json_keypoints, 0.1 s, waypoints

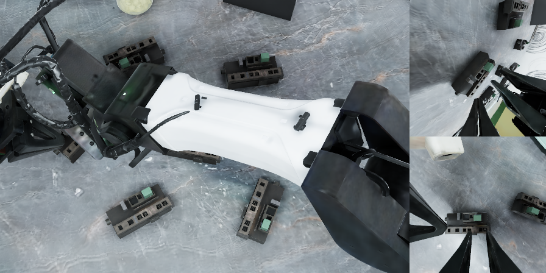R 283 154 55, 34 40 -85, 77 -64 1, 27. L 249 210 57, 10 -69 -72, 24 -69 69, 0. Camera -5 -1 701, 37 -1 -93, 0 -100 1
{"right": {"points": [241.7, 105.7, 157.5, 264.6, 168.8, 55.3, 300.6, 138.6, 55.5]}, "left": {"points": [236.8, 292.5, 143.2, 251.2, 203.4, 63.5, 246.3, 217.1, 49.8]}}

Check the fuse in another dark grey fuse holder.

{"right": {"points": [244.7, 111.4, 164.2, 269.3, 176.8, 63.9, 304.8, 146.5, 63.7]}, "left": {"points": [240.2, 293.5, 142.6, 256.2, 202.9, 64.9, 251.3, 216.3, 50.9]}}
